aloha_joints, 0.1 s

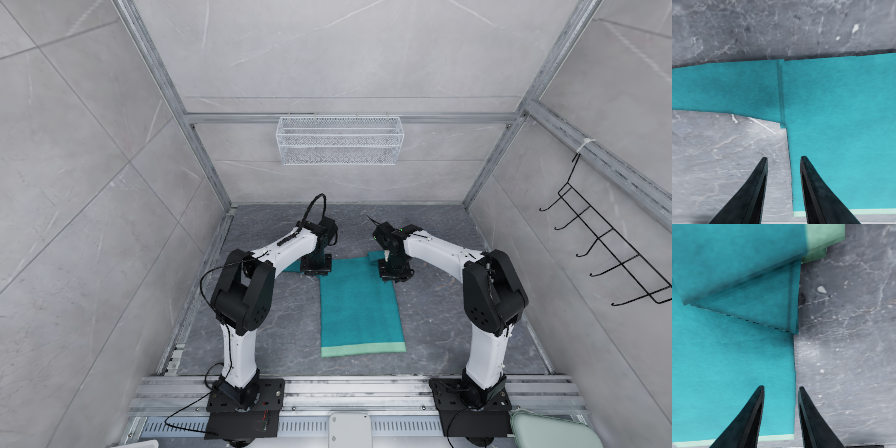R joints 29 115 85 -61 1 29, 322 -132 49, -2 -3 -100, -1 -100 3, 34. L joints -30 116 88 -61 -1 -28, 340 126 59, 2 0 -100, -1 -100 0, 33. Camera -47 64 799, 64 0 -77, 0 -100 0
[-0.517, 2.017, 1.534, -1.069, -0.024, -0.483, 0.35, 0.510, 2.004, 1.475, -1.065, 0.020, 0.504, 0.36]

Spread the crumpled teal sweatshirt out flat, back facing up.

[-0.525, 2.039, 1.531, -1.078, -0.016, -0.483, 0.36, 0.498, 2.017, 1.503, -1.062, 0.000, 0.509, 0.36]
